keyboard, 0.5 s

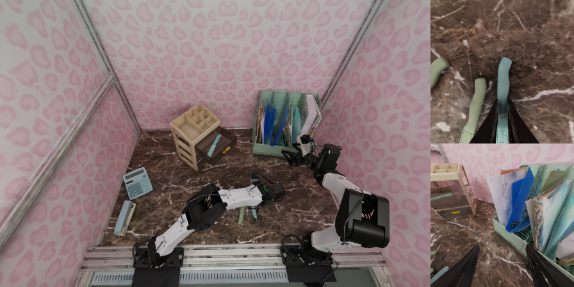R 354 692 540, -54 27 80, 83 2 56, 75. L 176 867 366, -1 90 43, 100 1 0, 17. Camera 884, -1 77 64, 100 1 0

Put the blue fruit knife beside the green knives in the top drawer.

L> a24 r77 w11 i2 e1 x17
